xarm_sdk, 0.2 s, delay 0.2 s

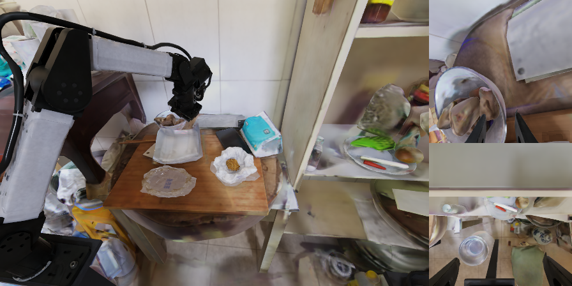R 277 -446 309, 47 0 -88, 0 -100 0, 92. L 486 198 64, 47 23 -85, -31 -86 -41, 29. Camera -90 -5 418, 76 13 -63, 12 -99 -6
right.set_servo_cartesian([277.0, -445.7, 308.6, -179.9, -27.8, -0.3])
right.set_gripper_position(850)
left.set_servo_cartesian([486.3, 197.6, 64.1, -154.5, -19.4, -29.0])
left.set_gripper_position(270)

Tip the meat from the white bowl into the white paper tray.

right.set_servo_cartesian([277.0, -445.7, 308.7, -179.9, -27.8, -0.3])
left.set_servo_cartesian([486.4, 204.9, 42.1, -154.3, -17.5, -29.1])
left.set_gripper_position(265)
